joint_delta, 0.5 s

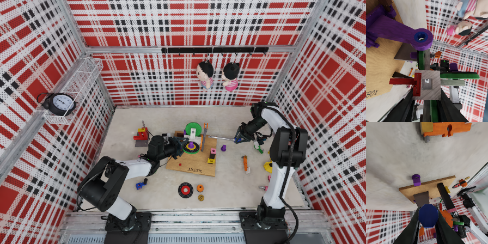R joints -4 120 102 -83 -32 97, 367 -243 130, -13 53 -84, -95 17 26, 26. L joints -28 89 32 43 27 -95, 330 38 169, 54 -81 -23, 30 -6 95, 40. Camera -126 56 880, 64 0 -77, -1 -100 0

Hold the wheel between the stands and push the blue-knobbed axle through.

R500500500500500500474 L500500503521504509460
